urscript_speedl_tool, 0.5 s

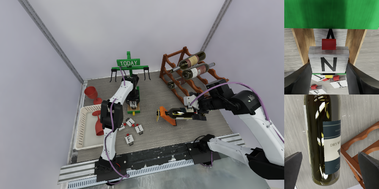R 278 561 263, -51 82 24, 2 -27 96, 87. L -75 758 400, 0 100 5, 100 0 7, 50. Camera 824, 0 84 54, 100 1 0

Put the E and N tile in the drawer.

speedl(in_tool([0.000, 0.000, 0.000, 0.00, 0.00, 0.00]), a=5) # right
rq_move(1) # right
speedl(in_tool([0.000, 0.000, 0.027, 0.00, 0.01, 0.00]), a=5) # left
rq_move(144) # left
